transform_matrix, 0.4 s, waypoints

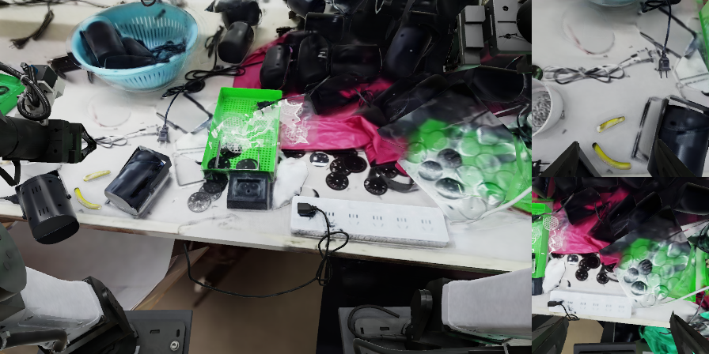R 275 -281 301, 46 -2 -89, -2 -100 1, 92. L 307 344 118, 60 -12 -79, -12 -99 7, 66. Camera -91 9 565, 59 -1 -81, -1 -100 0
right matrix: 0.887 -0.022 0.460 0.275 -0.016 -1.000 -0.018 -0.281 0.461 0.008 -0.888 0.301; gripper: 0.092
left matrix: 0.792 -0.115 0.600 0.307 -0.051 -0.991 -0.123 0.344 0.609 0.067 -0.790 0.118; gripper: 0.066

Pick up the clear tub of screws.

right matrix: 0.887 -0.021 0.461 0.275 -0.014 -1.000 -0.017 -0.281 0.461 0.009 -0.887 0.302
left matrix: 0.841 0.151 0.520 0.325 0.168 -0.986 0.014 0.420 0.515 0.075 -0.854 0.125; gripper: 0.054
